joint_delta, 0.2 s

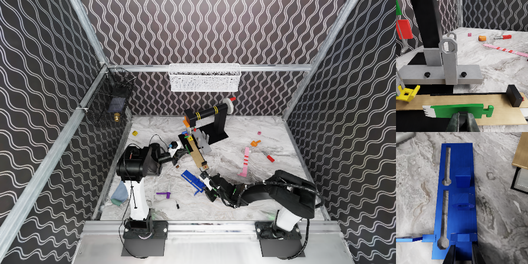R joints 61 99 34 20 7 10, 201 25 19, 43 55 -71, 76 -65 -5, 15. L joints -3 118 38 62 60 18, 389 141 82, 44 -88 -16, -90 -44 -3, 9. Camera -125 62 900, 63 0 -78, 0 -100 0

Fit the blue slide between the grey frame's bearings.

R500489505467500500485 L500500500500500500491
